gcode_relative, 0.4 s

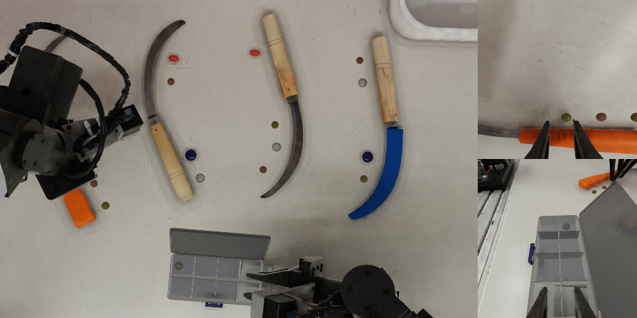R 141 -45 33, 9 88 -47, 100 -9 3, 25. L 322 212 24, 0 2 -100, -89 -46 -1, 24. Camera 277 0 676, 7 -3 -100, 0 -100 4

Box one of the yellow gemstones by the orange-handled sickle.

T1 G91 G1 X0.0 Y0.0 Z0.0 A0.0 B0.0 C0.0 S24.4
T2 G91 G1 X0.0 Y-0.2 Z-5.0 A0.0 B0.0 C0.0 S24.9
